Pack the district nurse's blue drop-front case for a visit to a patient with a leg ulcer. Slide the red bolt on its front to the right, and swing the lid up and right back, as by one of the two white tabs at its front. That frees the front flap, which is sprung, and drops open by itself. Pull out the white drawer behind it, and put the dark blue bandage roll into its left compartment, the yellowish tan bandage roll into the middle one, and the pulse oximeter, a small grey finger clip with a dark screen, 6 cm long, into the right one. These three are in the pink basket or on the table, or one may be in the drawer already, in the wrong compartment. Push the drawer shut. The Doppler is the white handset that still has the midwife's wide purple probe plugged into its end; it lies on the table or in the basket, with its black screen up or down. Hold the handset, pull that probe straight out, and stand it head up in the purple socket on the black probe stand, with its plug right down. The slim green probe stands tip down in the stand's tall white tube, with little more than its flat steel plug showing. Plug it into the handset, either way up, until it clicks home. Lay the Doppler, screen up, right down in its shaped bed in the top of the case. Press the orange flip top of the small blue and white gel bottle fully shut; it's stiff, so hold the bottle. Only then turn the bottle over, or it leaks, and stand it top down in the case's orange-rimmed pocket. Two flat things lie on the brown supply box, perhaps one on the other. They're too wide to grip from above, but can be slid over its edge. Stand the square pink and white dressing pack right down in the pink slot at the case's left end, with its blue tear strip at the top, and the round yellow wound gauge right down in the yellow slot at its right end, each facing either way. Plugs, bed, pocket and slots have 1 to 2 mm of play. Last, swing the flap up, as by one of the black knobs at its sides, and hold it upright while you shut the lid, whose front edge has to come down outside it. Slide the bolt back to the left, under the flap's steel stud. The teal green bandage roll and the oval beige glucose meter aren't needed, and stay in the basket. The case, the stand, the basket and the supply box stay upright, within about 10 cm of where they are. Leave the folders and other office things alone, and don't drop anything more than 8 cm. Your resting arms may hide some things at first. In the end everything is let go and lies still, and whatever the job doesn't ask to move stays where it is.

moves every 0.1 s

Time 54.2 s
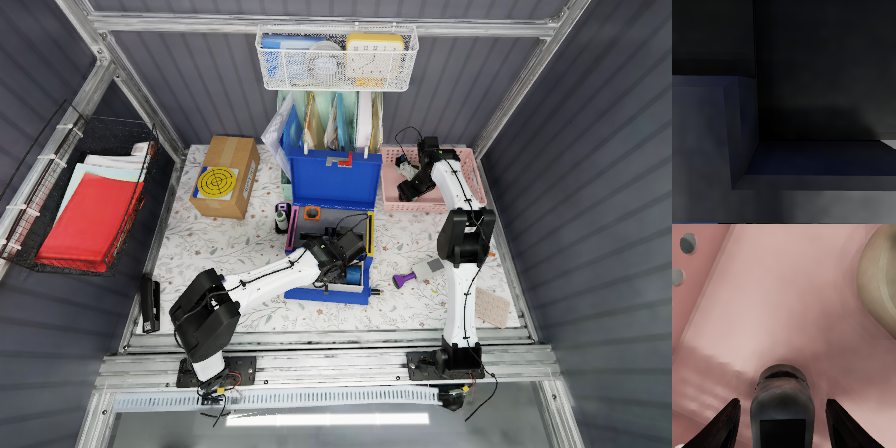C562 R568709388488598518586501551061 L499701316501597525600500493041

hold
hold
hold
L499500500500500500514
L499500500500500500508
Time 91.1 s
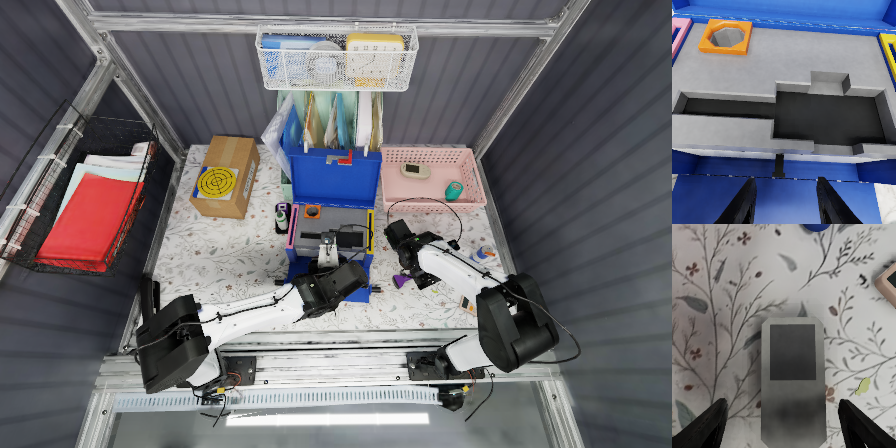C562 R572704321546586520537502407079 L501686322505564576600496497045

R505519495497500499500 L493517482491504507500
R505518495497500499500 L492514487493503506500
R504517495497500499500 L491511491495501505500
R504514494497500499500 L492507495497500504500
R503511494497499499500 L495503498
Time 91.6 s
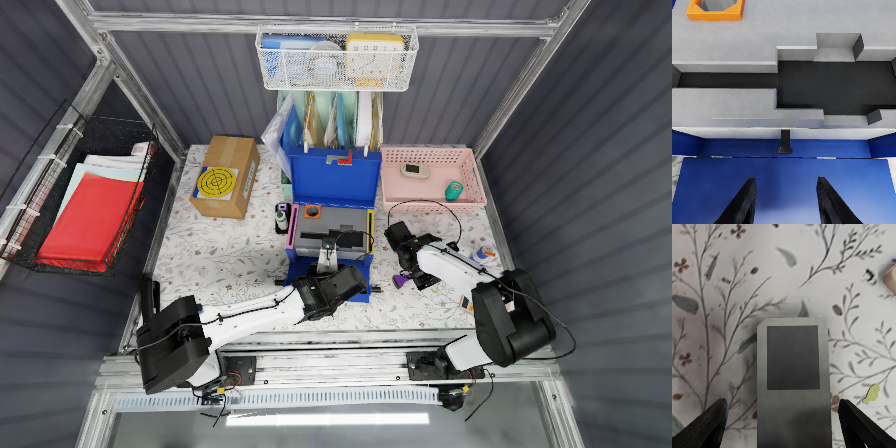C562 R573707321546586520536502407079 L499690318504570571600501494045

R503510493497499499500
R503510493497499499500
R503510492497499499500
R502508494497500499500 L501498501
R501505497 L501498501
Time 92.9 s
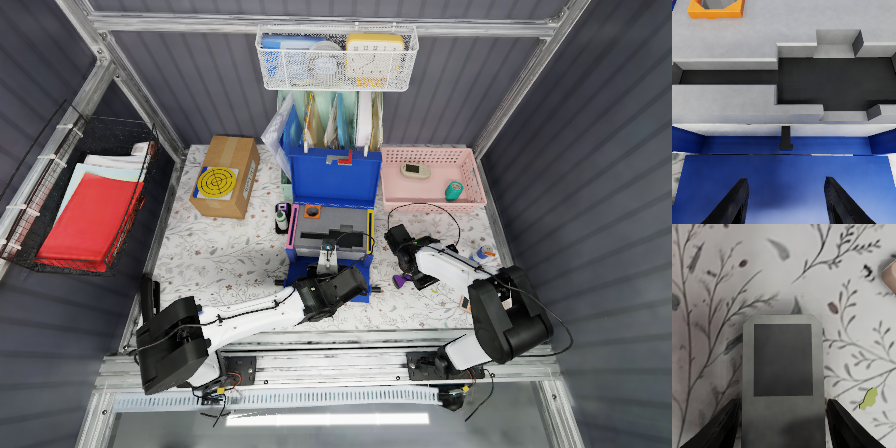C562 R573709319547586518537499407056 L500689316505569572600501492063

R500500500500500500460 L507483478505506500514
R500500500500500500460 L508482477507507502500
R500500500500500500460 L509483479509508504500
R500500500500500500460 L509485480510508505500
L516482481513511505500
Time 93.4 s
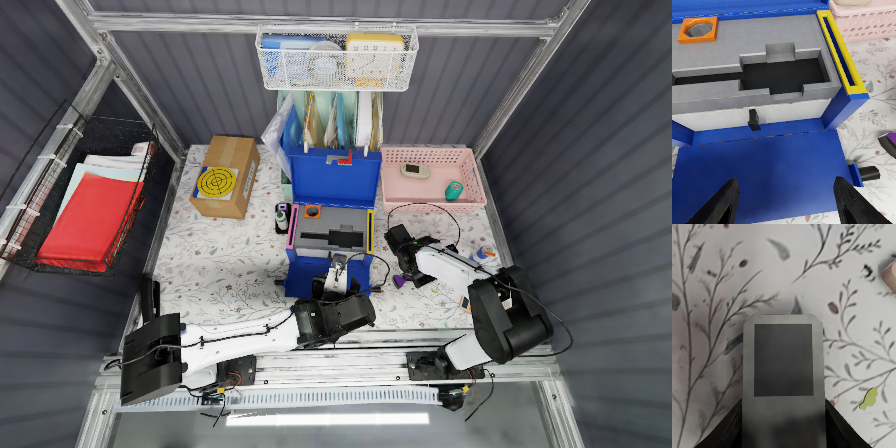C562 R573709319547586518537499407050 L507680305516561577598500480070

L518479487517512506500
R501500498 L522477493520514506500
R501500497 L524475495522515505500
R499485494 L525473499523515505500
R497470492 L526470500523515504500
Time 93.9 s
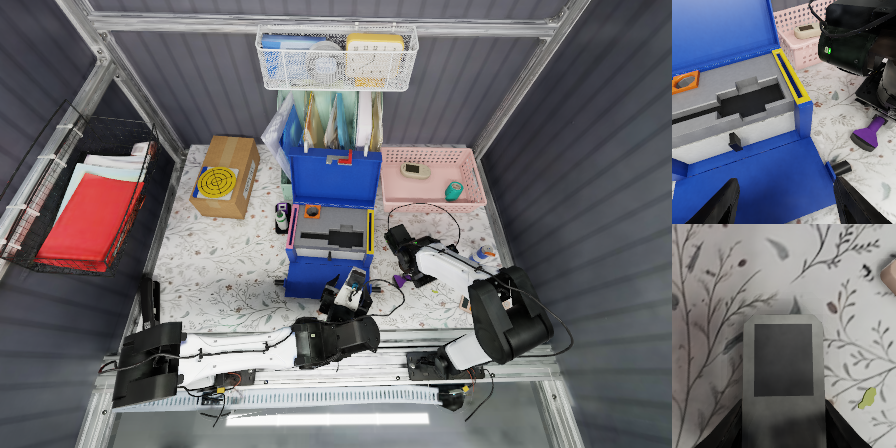C562 R574709318547587517537498407050 L515673301528545585592513463070

R497471493 L520476501517511502500
R491462500502498502490 L520476502517510501500
R486458504501496504490 L521475502518511501500
R486462504501496504490 L519478501516510501500
R482464509500492509490 L523479504517512502500
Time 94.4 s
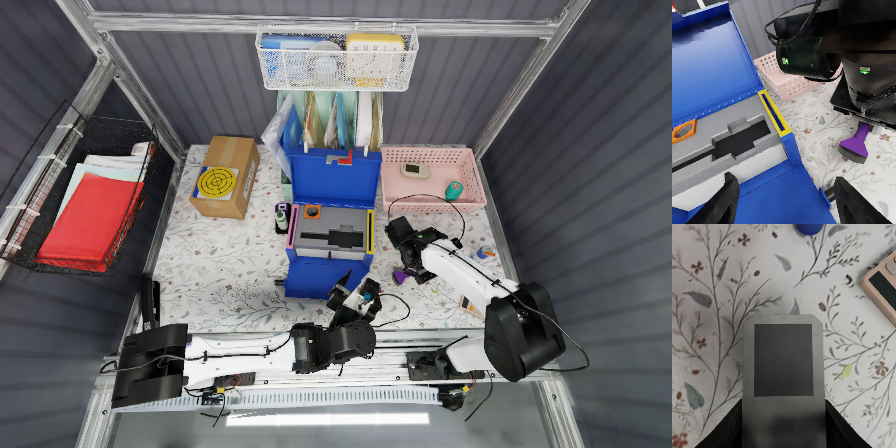C562 R570697319543589518538500408050 L521666301538528588586523455070

R478470511498487513490 L527480507519514502500
R475472514496482517490 L522490507515512502500
R473472518497480520490 L516500505510509503500
R474473517498479521490 L510501503506506501500
R472474517498478522490 L508501501503504500500
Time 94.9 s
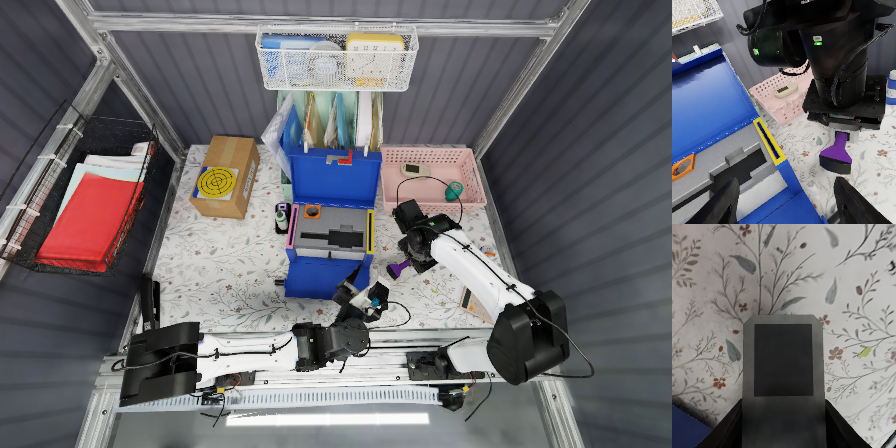C562 R562690324520596517553504416050 L526661302546517587582531451070

R471474517499477522490 L507504501502503501500
R469473518499477523490 L506507501501503501500
R469474518499477523490 L506507501501503502500
R468476518498477524490 L506508501501503502500
R469477517498477524490 L506506501500503502500
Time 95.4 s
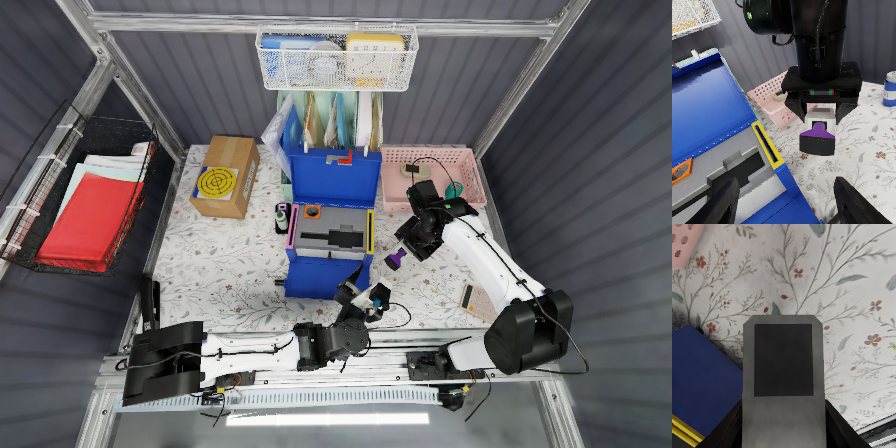C562 R554683329491599514568516429050 L527662302547516587581532450070

R469477517499477524490 L505502500
R475480512500482519490 L504498500
R479483510501485515490 L508496504503502500500
R483485508501488513490 L512494508505504500500
R485485509502490512490 L514492510506504500500
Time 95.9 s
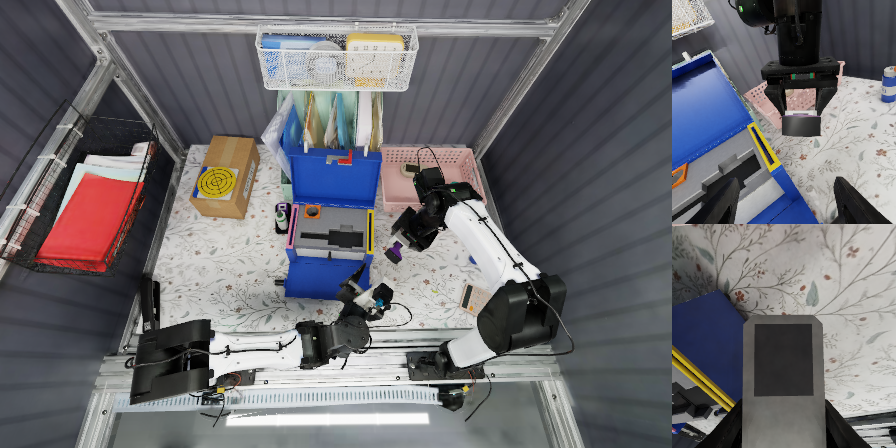C562 R549680333472596506576526440050 L529664303549516586578535449070

R487485510503492511490 L514489510506505499500
R487485509503493509490 L514485507505505498500
R488486509503493509490 L514484506505504497500
R488486510503494508490 L514484506505504497500
R489487509503494508490 L514486506505504497500
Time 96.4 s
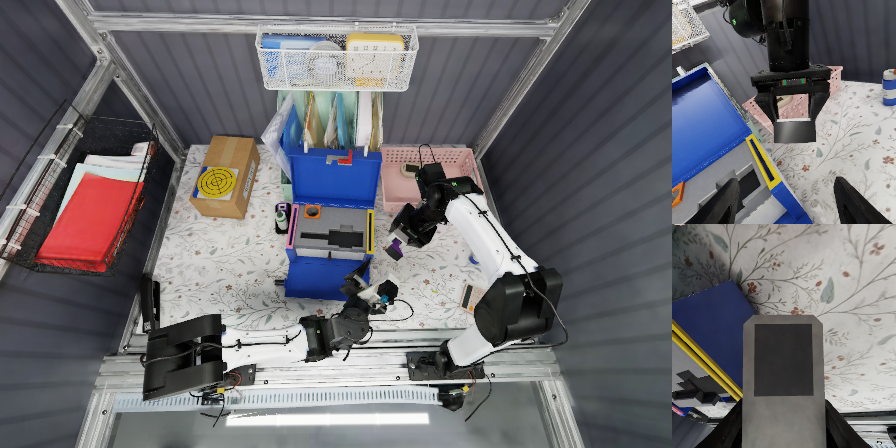C562 R547679334467594503577529444050 L531663306552512585576539448070

R490487509503495508490 L512487506504504498500
R491488508503496507490 L510487504503503497500
R492488507503497506490 L508487502502502497500
R492489506504497505490 L507489501502501497500
R492489506504498505490 L506490501501501497500
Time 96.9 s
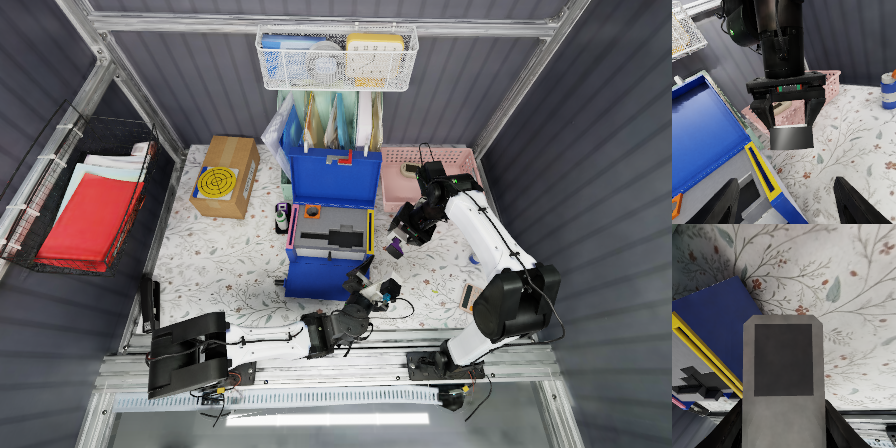C562 R546678335464593502578531446050 L533662307554510584575541447070

R492489506504498505490 L505491501501501497500
R493490506504498505490 L505491500501501497500
R495493505503499503490 L504492501
R497496503 L503496501
R499498501 L501499500
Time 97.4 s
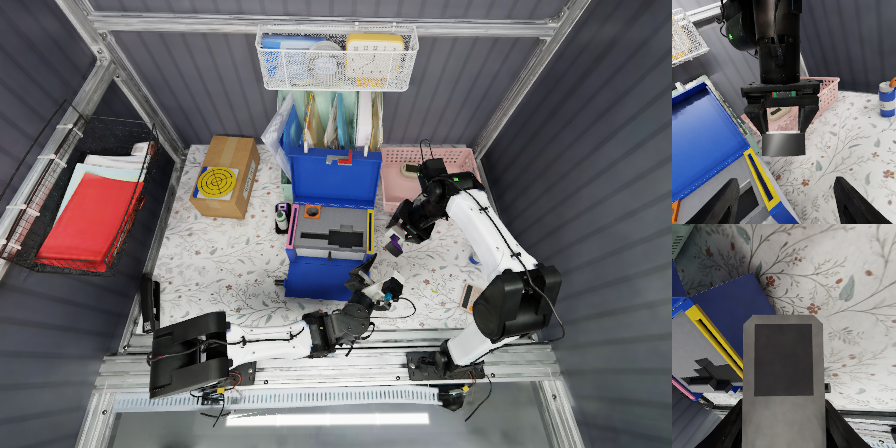C562 R545676336460592503578536448050 L535660307555508583575539447070

hold
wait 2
L504501509500500499500
L508501517501500499500
L508500516
L508500514
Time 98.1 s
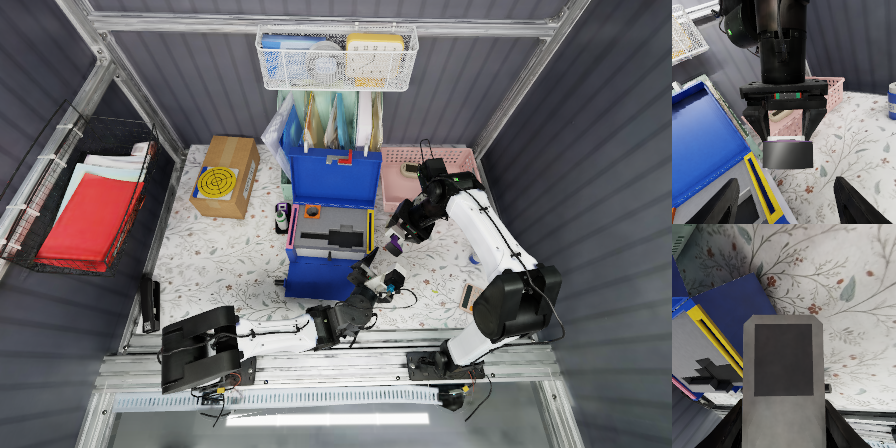C562 R545676336460592503577536448050 L536661312554507584576539448070

L509499511501501498500
L510499511
L507500509
L505500507
L505498506
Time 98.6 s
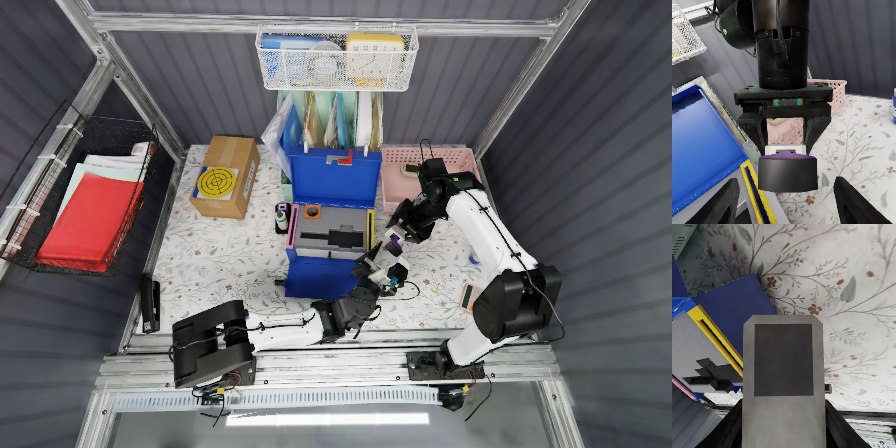C562 R545676336460592504577536448050 L539661316554506584576538448070

L506498507
L506499508
L505500508
L504501505
L503502503
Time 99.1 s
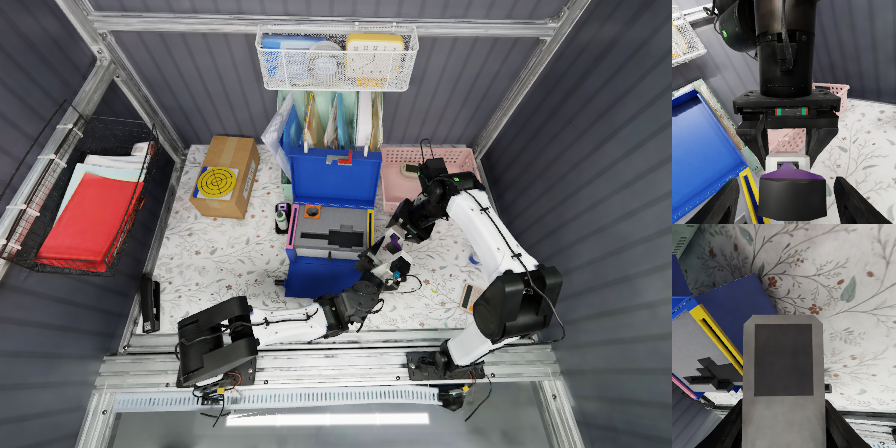C562 R545676336460591504577536448050 L541660319554505584577538448070

L502502500
L502502500
L501502500
L501502500
L501502500
L500502500
L500502500
L500502500
L500502500
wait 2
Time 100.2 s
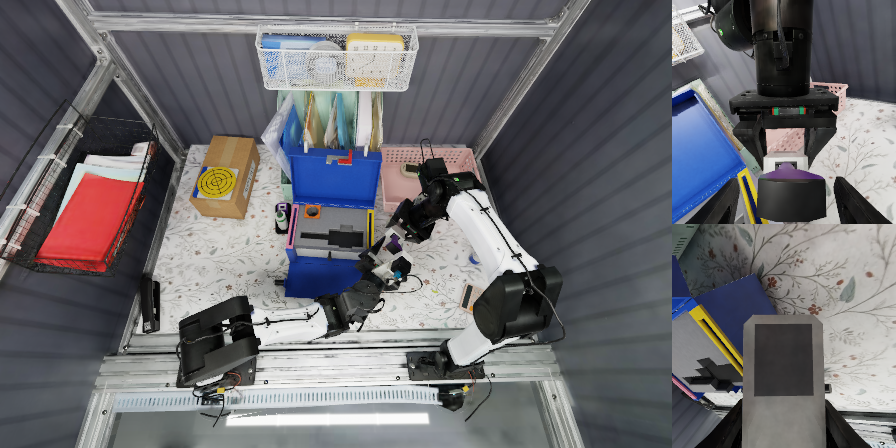C562 R545676336460592504577536448050 L541661319555506584576538448070

hold
hold
hold
L500500500501500500460
L500500500501500500460
L500499500501500500460
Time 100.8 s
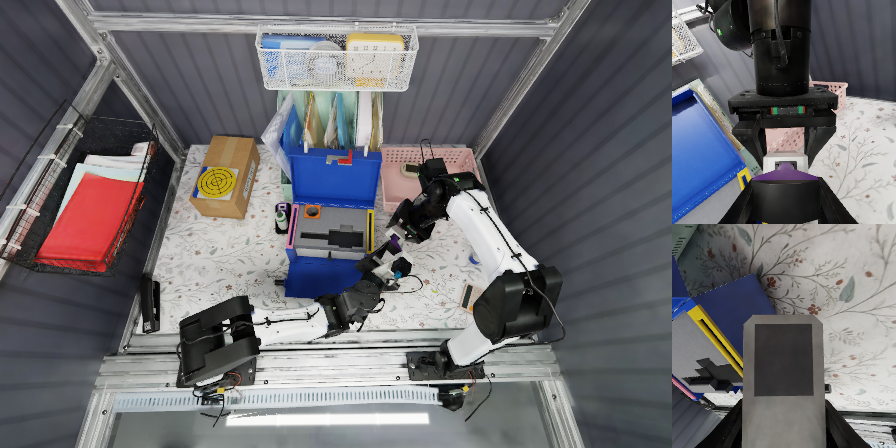C562 R545676336460592504577536448050 L541661319555506583576539447042

L499499500500500500460
L499499500500500499460
L499499500500500499460
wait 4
R500500501
L500499500
R502501505502500499490 L501492497501501497490
R504502509503501498490 L503486495502502495490
R506504513504501497490 L504480492502503493490
R508505516505502497490 L505475490503503492490
R508504516505502497490 L504475492503503492490
R508505518506502497490 L505471490504503490490
R509506520506502496490 L505468489504504489490
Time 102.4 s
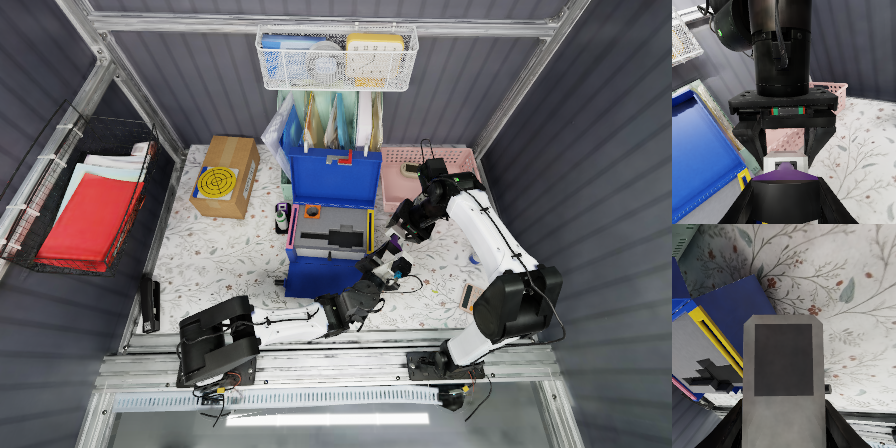C562 R545676336460592504577536448050 L541661319555506583576539447042

R510507522507503496490 L506465488504504489490
R508507517505502496490 L506467488504504490490
R505507513503501497490 L505469489503504491490
R505508510 L504469490503503491490
R505509510 L503468491503503491490
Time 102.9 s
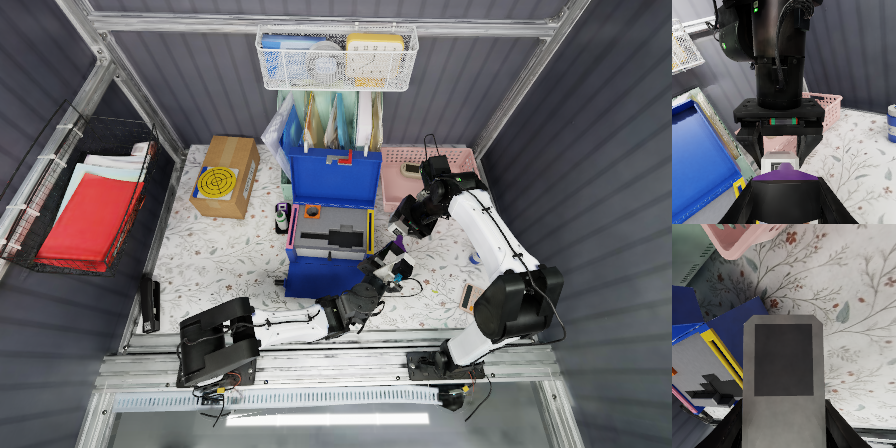C562 R547676341464592511578537449050 L543657317558501582576535446042

R505509510501501498490 L503467490503503491490
R505509509 L502469491503502492490
R504509508 L501471492502502493490
R503509507 L501472493502501494490
R503509506 L501473494502501494490
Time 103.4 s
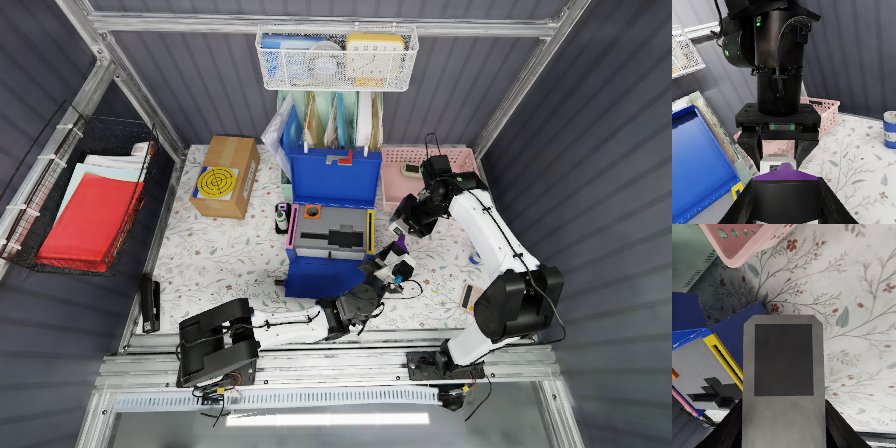C562 R548676342464592513577537449050 L543656316558499581577534445042

R503509506 L501474494502501494490
R502508505 L501476494502501495490
R502505503 L500479495501501495490
R501502502 L499486498501500497490
R500500500 L499495500
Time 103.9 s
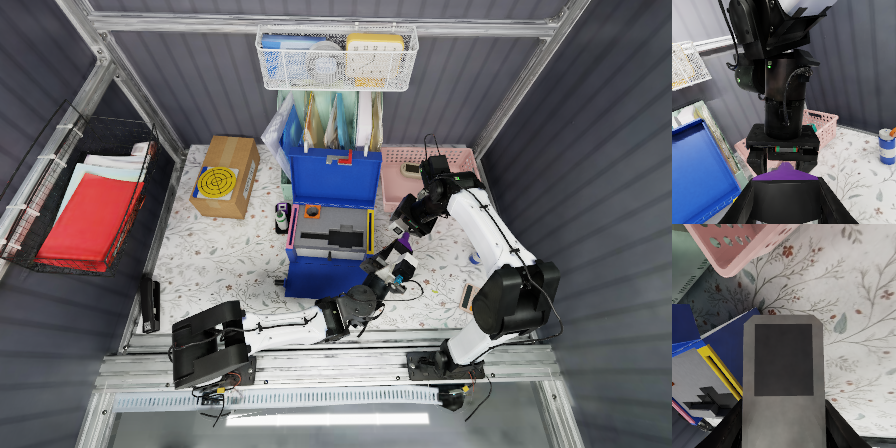C562 R549678343465593513577536448050 L544649315559494580578531445042

L500503501
L500504501
L500504501
L500504501
L501504501
L501504500
L501504500
L501504500
L501504500
L500491498
L499478496498500502490
L496458494497499502490
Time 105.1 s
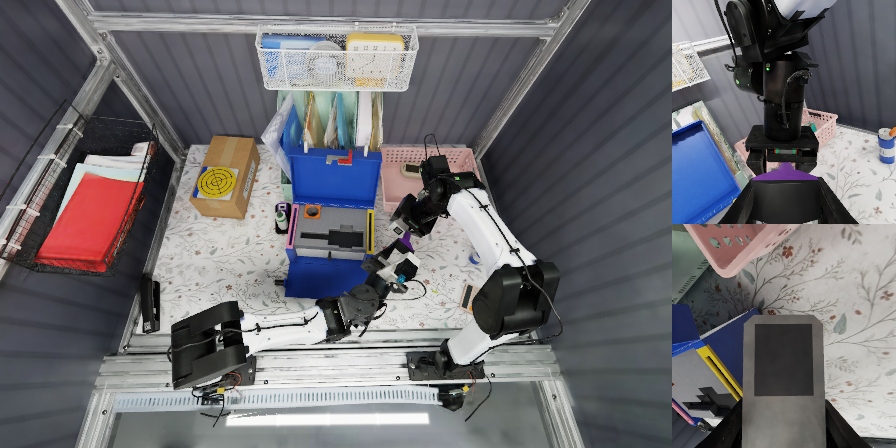C562 R549679343465593512578536448050 L544648314559495580577532445042

L491439493496498501490
L477443501492494500490
L466461509488492501490
L466489513486492505490
L464508519484491507490
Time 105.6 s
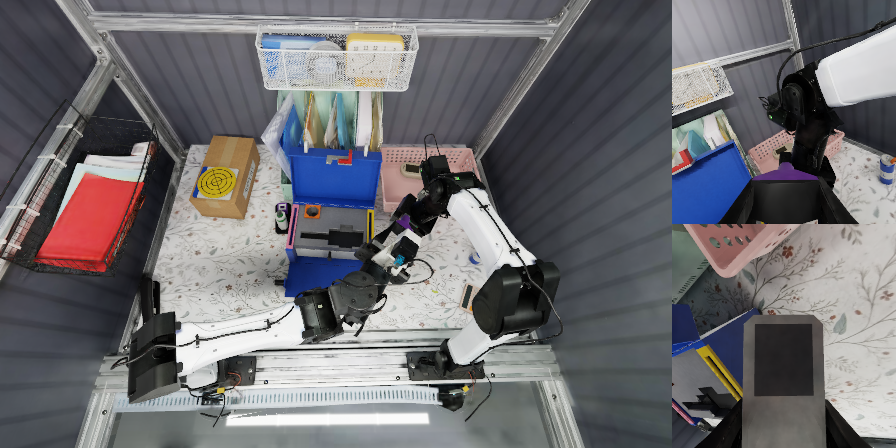C562 R549679343465593512578536448050 L537625314555500584581525447042

L461514524482490506490
L459512524482489504490
L456508524483489502490
L455506523483489500490
L454509522483489500490
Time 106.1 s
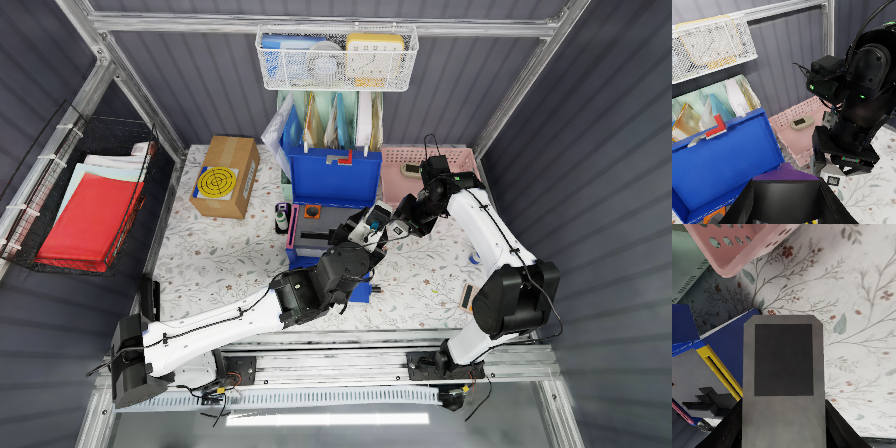C562 R549679343465593512578536448050 L522628325542519589587519455042

L455512522483490500490
L457514521482491500490
L457514520482491499490
L457514519482491499490
L457514518483491499490
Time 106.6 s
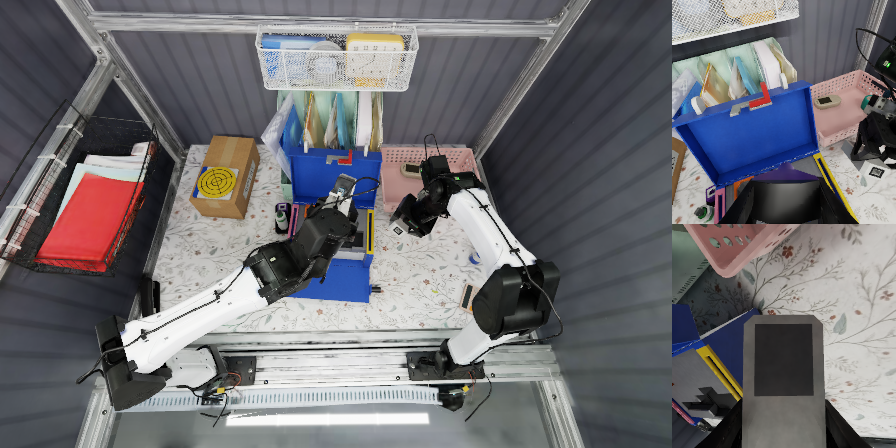C562 R549679343465593512578536448050 L506631336529536589593512465042

L458514517483492499490
L458513517483492499490
L459514517483492499490
L460516517482491499490
L462522518481491500490
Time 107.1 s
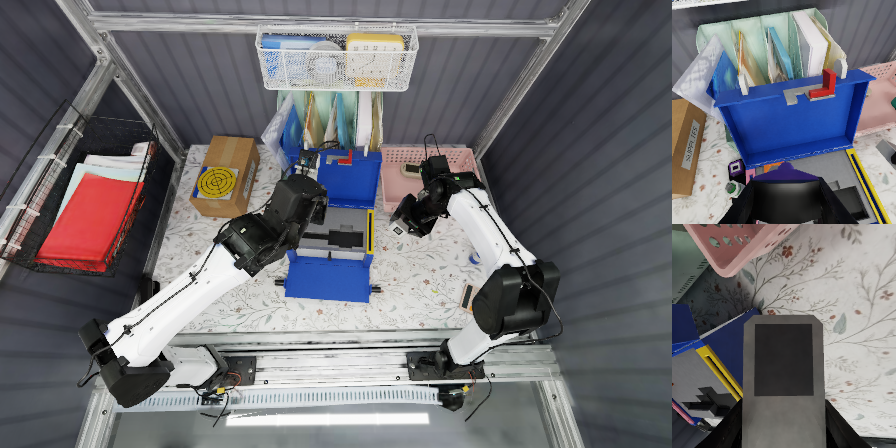C562 R549679343465593512578536448050 L489632346519549585597504476042

L464527519480492500490
L464531519480492501490
L464531518480492501490
L464529517481492500490
L465529517481492500490
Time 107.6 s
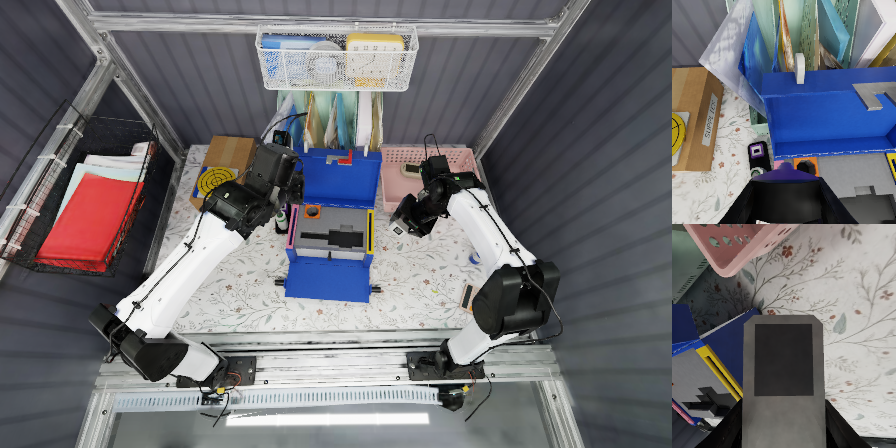C562 R549679343465593512578536448050 L475638356509565576599500488042

L466531517482492499490
L468534517482493499490
L469536516483493499490
L473540516484494499490
L477543515486494499490
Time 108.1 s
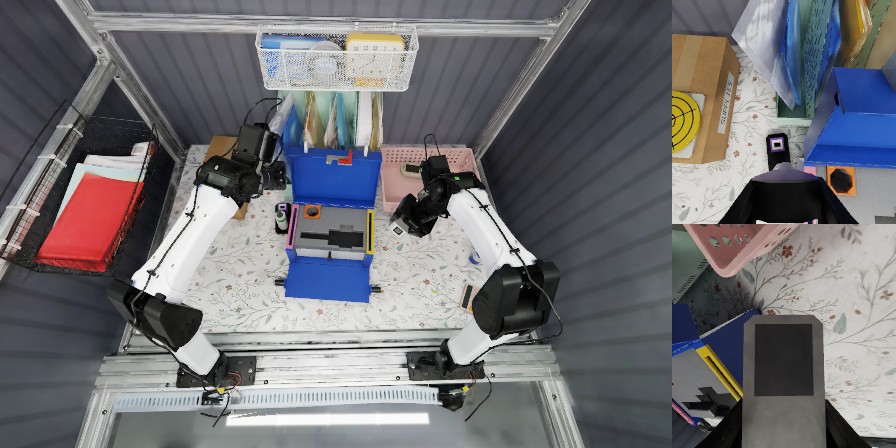C562 R549679343465593512578536448050 L462648366502576564600499499042

L481544514488495499490
L485547512490496499490
L488549511493496498490
L490551511494496498490
L493540509496497498490
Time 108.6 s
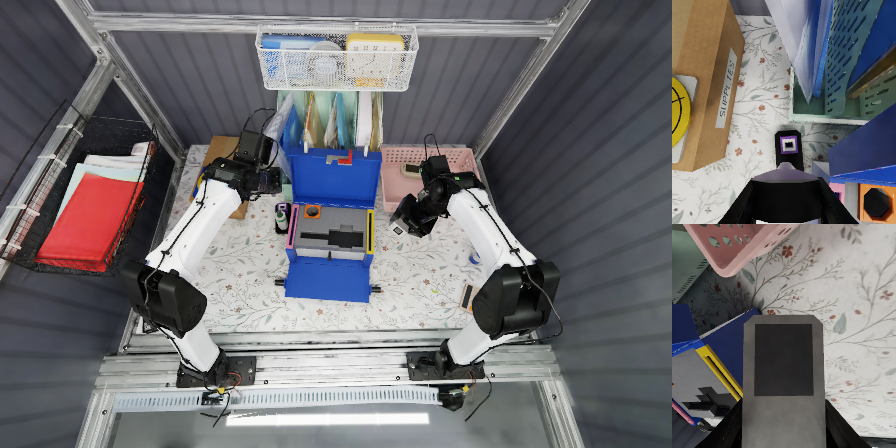C562 R549679343465593512578536448050 L456662370500582557600498503042

L497536510497497498490
L499532508498498498490
L500533507498498499490
L499534506497498499490
L498528504497498499490
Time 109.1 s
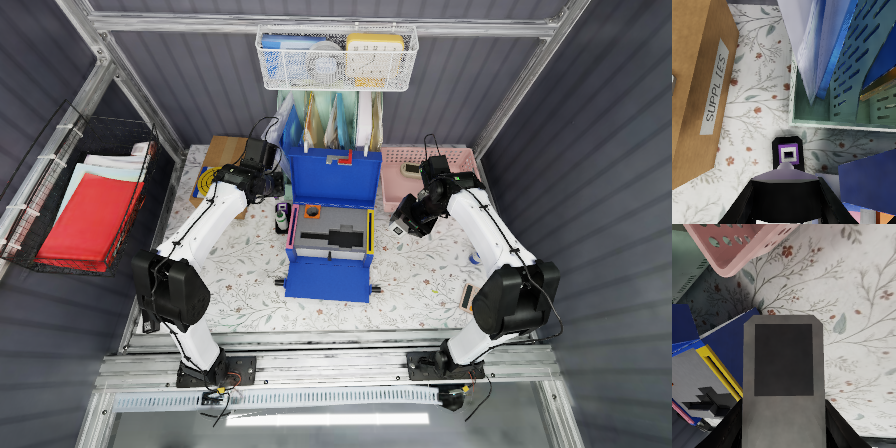C562 R549679343465593512578536448050 L457671373500582557600497504042

L499524502497498499490
L500521501497498499490
L500522500497498499490
L501525499496498500490
L501526499496498500490
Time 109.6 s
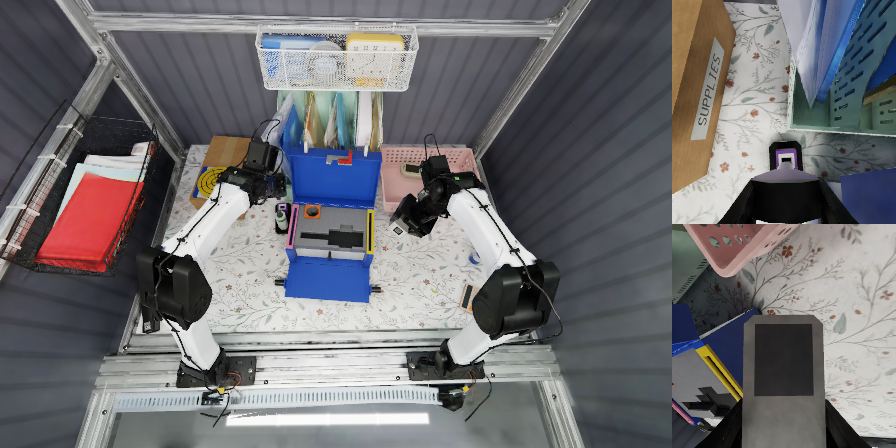C562 R549679343465593512578536448050 L457675375500582557600496505042

L501525499496498500490
L501523498496498500490
L501520497496498500490
L500518496496498500490
L499517496496498501490
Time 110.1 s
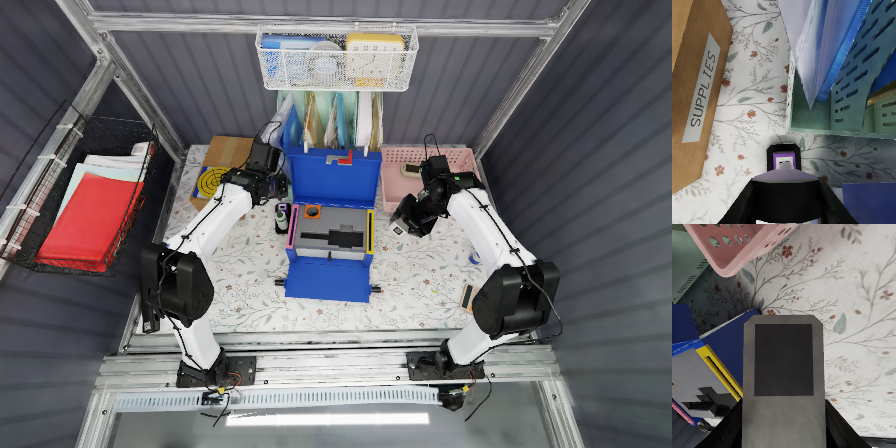C562 R549679343465593512578536448050 L458677376500582557600496505042

L499516495496499501490
L499517495496499501490
L498516495496499501490
L498515496497499501490
L499510497
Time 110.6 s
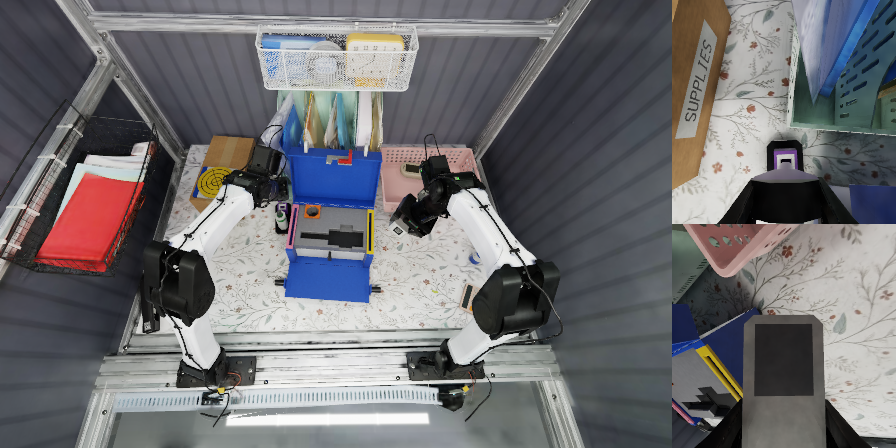C562 R549679343465593512578536448050 L458681375500584555600497506042

L499504499
hold
L499498501
L499498501
hold
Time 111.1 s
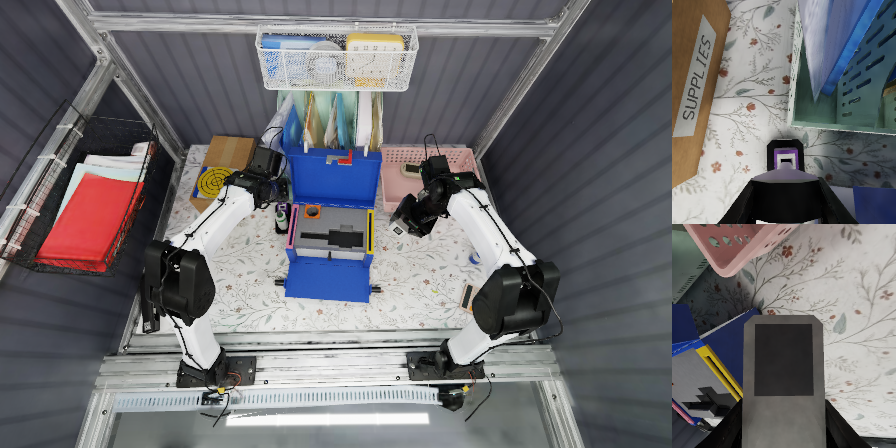C562 R549679343465593512578536448050 L458681375499584555600497506042

hold
L500501501
L501504502500499501490
L502507502
L503510502
L502508501
L501506500
